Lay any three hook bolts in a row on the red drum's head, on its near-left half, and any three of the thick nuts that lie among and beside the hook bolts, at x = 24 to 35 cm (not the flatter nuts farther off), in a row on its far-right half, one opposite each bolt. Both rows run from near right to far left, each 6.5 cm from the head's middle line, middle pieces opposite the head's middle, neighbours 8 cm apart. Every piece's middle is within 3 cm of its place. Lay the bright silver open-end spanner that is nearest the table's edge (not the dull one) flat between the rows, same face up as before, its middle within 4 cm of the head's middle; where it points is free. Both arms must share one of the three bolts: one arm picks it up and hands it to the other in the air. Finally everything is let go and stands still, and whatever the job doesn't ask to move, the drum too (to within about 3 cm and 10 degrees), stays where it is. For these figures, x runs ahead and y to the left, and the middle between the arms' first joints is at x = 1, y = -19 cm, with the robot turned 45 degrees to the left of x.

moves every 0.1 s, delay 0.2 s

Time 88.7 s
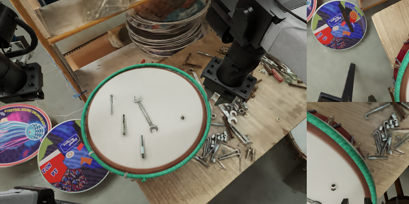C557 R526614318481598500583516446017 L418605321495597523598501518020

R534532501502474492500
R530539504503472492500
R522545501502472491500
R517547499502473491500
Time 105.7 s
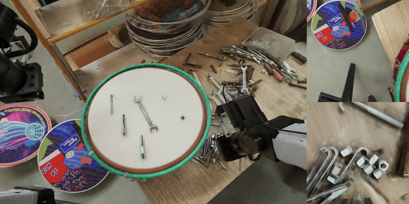C557 R538662306485595526595507530018 L418605321495597523598501518020

R500503499
R500502500
R500502500
R500502500
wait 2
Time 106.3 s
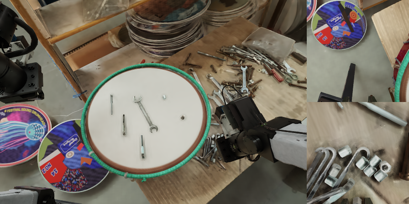C557 R538663306486596525595507529018 L418605321495597523598501518020

hold
R500500501500500500483
R500500501500500500483
R500499501500500500492
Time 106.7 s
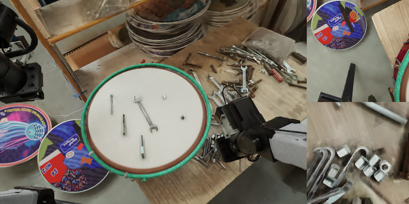C557 R538664305486596524596507528013 L418605321495597523598501518020

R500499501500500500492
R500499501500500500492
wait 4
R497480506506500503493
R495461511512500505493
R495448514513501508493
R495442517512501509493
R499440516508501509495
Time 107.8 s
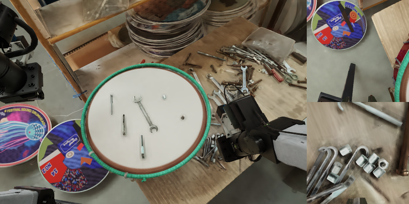C557 R538659306484595528596507528007 L418605321495597523598501518020

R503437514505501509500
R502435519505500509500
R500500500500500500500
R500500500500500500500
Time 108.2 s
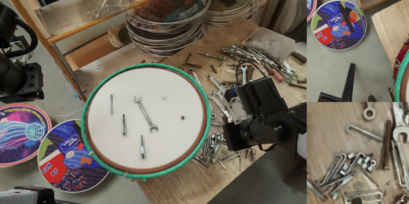C557 R539643309480592533596511526000 L418605321495597523598501518020

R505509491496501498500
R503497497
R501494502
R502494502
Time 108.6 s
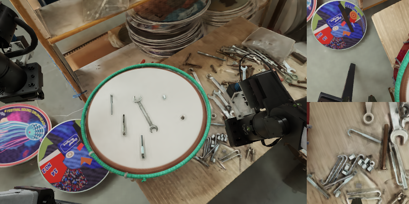C557 R539642310479593532596513525000 L418605321495597523598501518020

R503498493500503498518
R505502486500505496518
R504502485500506496512
R504507483499506495500
R503512484498506494500
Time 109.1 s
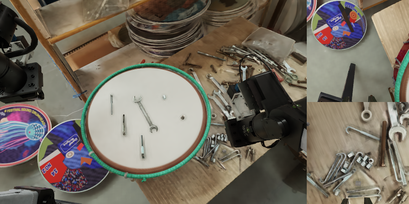C557 R539642308482593532597511523017 L418605321495597523598501518020

R503514484497505494500
R503512486497505494500
R504512488497504495500
R504513488497504495500
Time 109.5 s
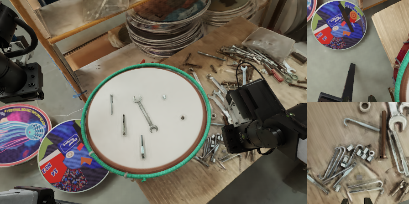C557 R538644305488594532598507519017 L418605321495597523598501518020

R504515487497504494500
R503515487497504494500
R504513489497503495500
R506510492497502496500
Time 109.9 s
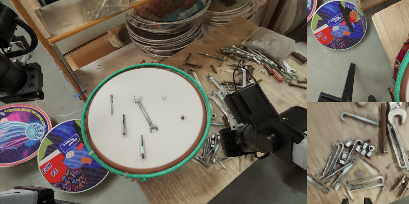C557 R538645303492595531599503516017 L418605321495597523598501518020

R506508493498501497500
R505508493498500498500
R505507493
R504507493498500498500
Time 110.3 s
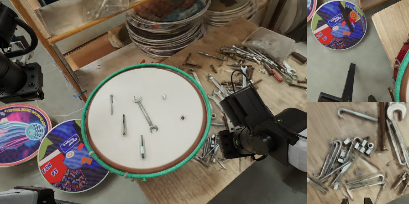C557 R538646303494595531599502514017 L418605321495597523598501518020

R503505495
R502502497
R501501498
hold
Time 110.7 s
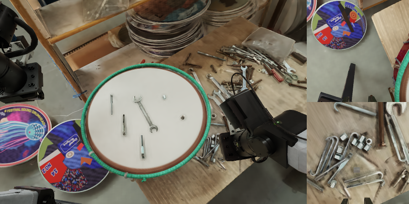C557 R539648301496596529599501513017 L418605321495597523598501518020

hold
R498508503497500500500
R497515506495501500500
R496520508494501501500
R495514510496501502500
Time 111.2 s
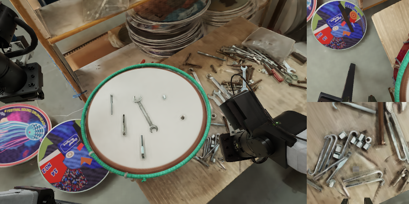C557 R539649301497596527599500513017 L418605321495597523598501518020

R495510509498501503500
R496508509500501503500
R496508509500501503500
R498509506
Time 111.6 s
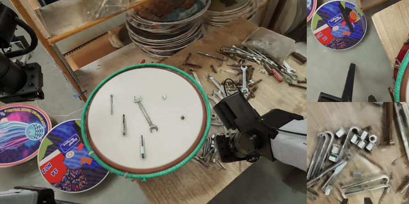C557 R538655301498598522599499514017 L418605321495597523598501518020

R500511504
R500511504
R500511504
R500508503
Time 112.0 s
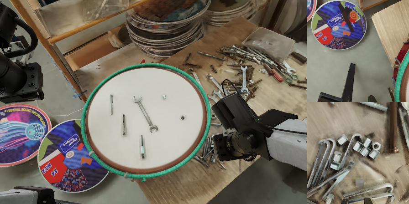C557 R538657303497597523599500513017 L418605321495597523598501518021

R500505503
R500504503
R500503503
R500503503
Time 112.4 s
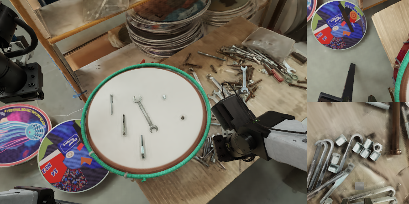C557 R538659303498597522599499513017 L418605321495597523598501518021

R500503503
R500503502
R499502501
hold
R500504501
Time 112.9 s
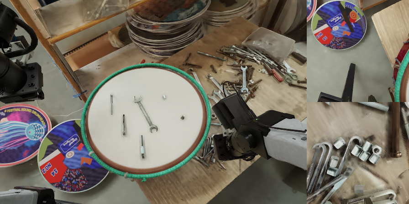C557 R538659303496597522599501512017 L418605321495597523598501518021

R500506502
R501509501
R501509501
R501508501
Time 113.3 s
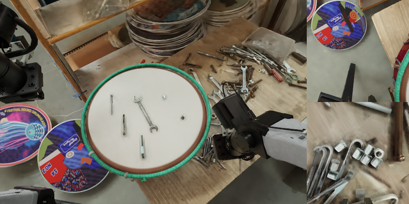C557 R537661304496597522599502513017 L418605321495597523598501518021

R501508501
R500506500
R501503499
hold
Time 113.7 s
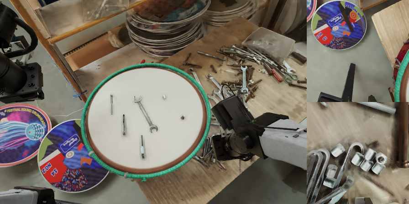C557 R537663305496597522599502513017 L418605321495597523598501518021

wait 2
R500500500501500500494
R500500500501500500494
R500499500501500500492
R500499501501500500493
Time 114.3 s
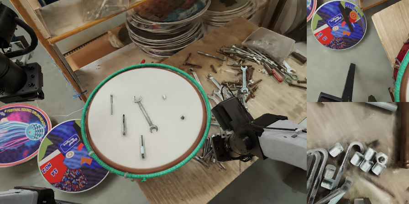C557 R538664304496598522599502513012 L418605321495597523598501518021

R500498501501500500495
R499498501501500500495
R500499501501500500495
R500499501501500500504
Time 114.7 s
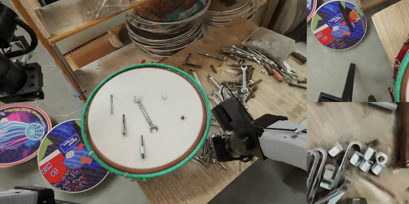C557 R538664304496597522599501513008 L418605321495597523598501518021

hold
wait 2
R502483509506502503500
R504467519512504506500
R505454518512502506500
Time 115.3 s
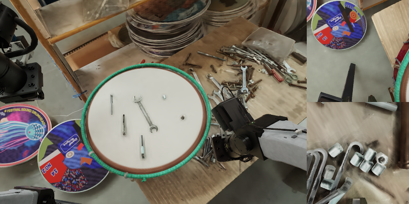C557 R538664304495597523599502513008 L418605321495597523598501518021

R504450511509498504500
R504444506505493501500
R502433511506490501500
R496429519506488502500
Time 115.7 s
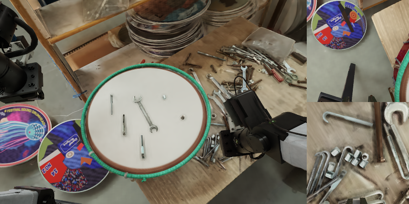C557 R541653306493595530599504511008 L418605321495597523598501518021

R491430524505487502500
R481437531504486502500
R473444535503486502500
R462454539502486502500
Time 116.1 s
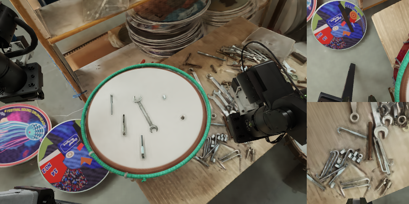C557 R541632310491594533598502521008 L418605321495597523598501518021

R454459541503487502500
R450469536504488502500
R452479529503490502500
R456486524502491502500
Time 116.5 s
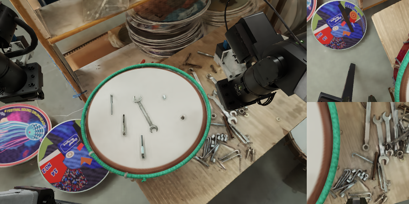C557 R531617323487593535595501533009 L418605321495597523598501518021

R467490518501494502500
R466494516501494502500
R462496517501494502500
R455498520502493502500
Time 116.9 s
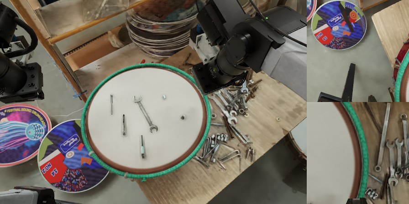C557 R520613331483592536592501540009 L418605321495597523598501518021

R464501515501494501500
R464504513501495501500
R462504515501495501500
R456506517502494501500
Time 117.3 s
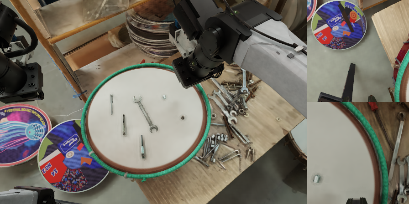C557 R508613337479590537589502546009 L418605321495597523598501518021

R465507513501495501500
R466511511501495501500
R465510512502495501500
R463511512503495501500
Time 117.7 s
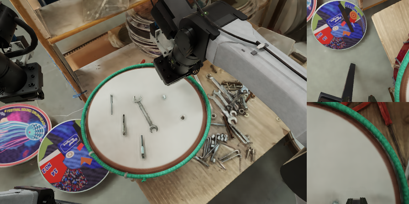C557 R497616342476590537586502551009 L418605321495597523598501518021

R465512511503495501500
R474508509502496501500
R479507509503496501500
R482506507503496501500
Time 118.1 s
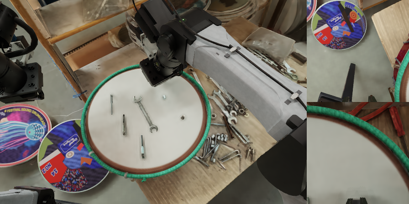C557 R489620344474589537584501554009 L418605321495597523598501518021

R482508505503495501500
R483510504502495500500
R487511502501496500500
R490515501
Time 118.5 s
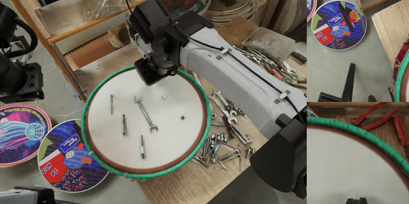C557 R485620347472587540582501557009 L418605321495597523598501518021

R492517499
R494521497497498498500
R495520496497499498500
R494515497
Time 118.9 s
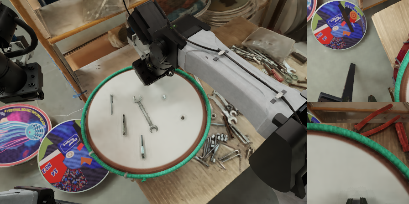C557 R484622348471586541582500558009 L418605321495597523598501518021

R495513497
R494509497
R494509498
R494509498
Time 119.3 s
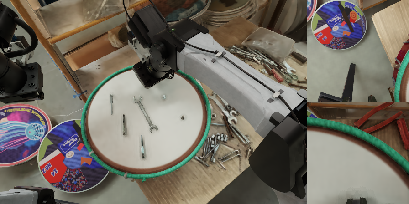C557 R484624348471587540581500558009 L418605321495597523598501518021

R494509498
R495509498
R496508499
R498505500
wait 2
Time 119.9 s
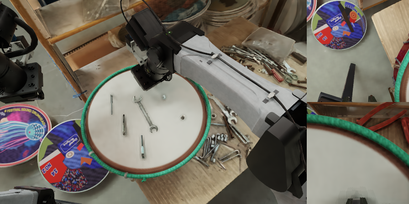C557 R482626347472588539581500559009 L418605321495597523598501518021

hold
hold
R500499500500500501522
R500499500500500501522
R500499500500500500513
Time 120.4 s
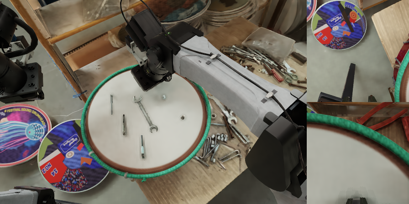C557 R482626347472588539581500559013 L418605321495597523598501518021

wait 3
R501478499504500503500
R500456499508500507500
R504446496508500507500
R507436492508500507500
R513439484506500505494
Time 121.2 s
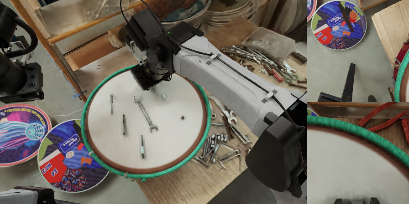C557 R482625347471587540581500559029 L418605321495597523598501518021

R516447481505500504494
R517457479504500503495
R514470483502500502500
R514482483500500500500
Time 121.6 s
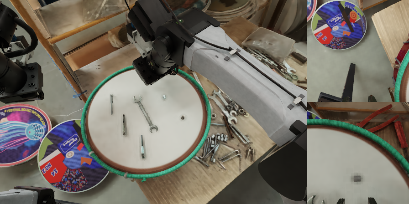C557 R485613343469585542581500559024 L418605321495597523598501518021

R513489484499500499500
R513489484498500499500
R512485486
R510483487501500501500
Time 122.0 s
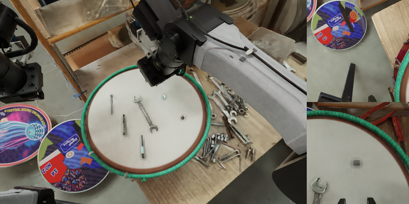C557 R489611339470587540581500559023 L418605321495597523598501518021

R511483487501500501500
R511484488501500500500
R511485487500500500500
R509485490
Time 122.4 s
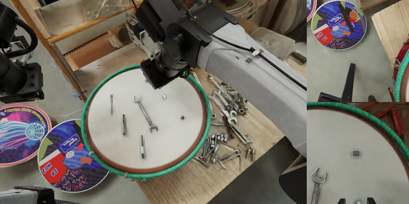C557 R491611337472588539581500559023 L418605321495597523598501518021

R506485492
R505486493
R505486494
R505486494
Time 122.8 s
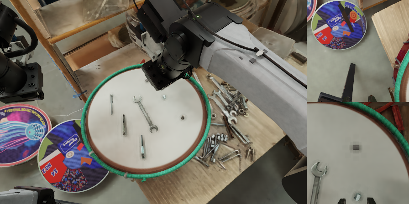C557 R492611335473588538581500559023 L418605321495597523598501518021

R505486494
R504487495
R503492497
R501499499
R500503500
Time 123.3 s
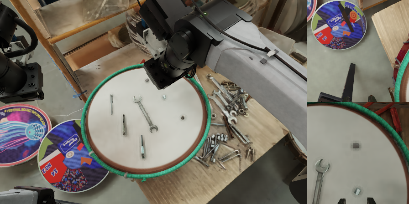C557 R493607334471587540581500559023 L418605321495597523598501518021

R500504500
R500503500
R500503500
hold
hold
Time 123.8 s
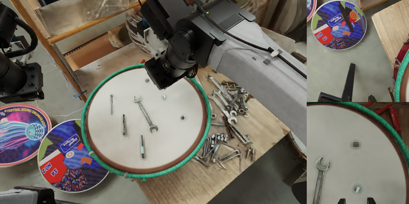C557 R493607333471587539581500559023 L418605321495597523598501518021

hold
hold
hold
hold
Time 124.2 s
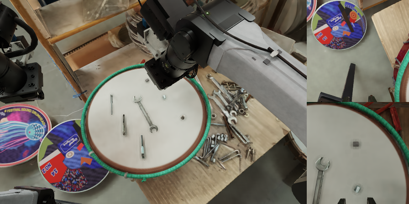C557 R493607333471587539581500559023 L418605321495597523598501518021

hold
hold
hold
hold
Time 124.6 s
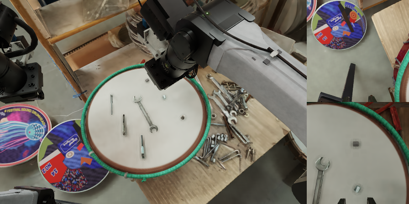C557 R493607333471587539581500559023 L418605321495597523598501518021

hold
hold
hold
hold
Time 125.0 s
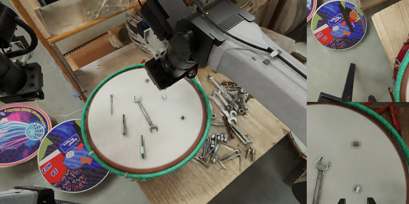C557 R493607333471587539581500559023 L418605321495597523598501518021

done
